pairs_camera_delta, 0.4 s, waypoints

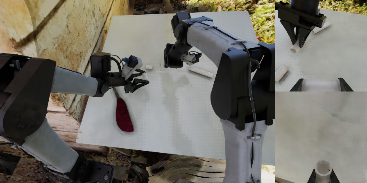R 135 -127 638, -19 26 95, 0 96 -26, 17. L 29 -58 570, 94 -9 33, 25 83 -50, 49. Camera 550, -9 -48 -87

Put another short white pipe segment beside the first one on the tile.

R: position x=+5 y=+8 z=+16 rotation rx=+0.1 ry=+0.8 rz=-0.8 grip=-17 | L: position x=+0 y=+1 z=+0 rotation rx=-0.1 ry=+0.3 rz=+0.1 grip=-43
